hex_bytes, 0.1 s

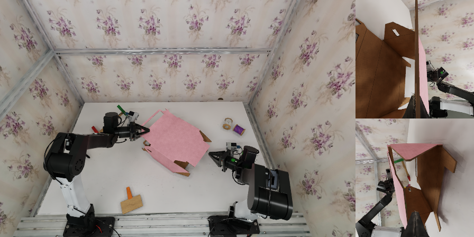R 170 785 434, -78 25 57, 19 97 -17, 0. L -151 745 547, 95 20 23, 24 -95 -18, 3. Camera 885, 1 76 65, 100 -1 0

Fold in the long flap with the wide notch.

800800800800800800FFF8008018047FE7F6802FFF
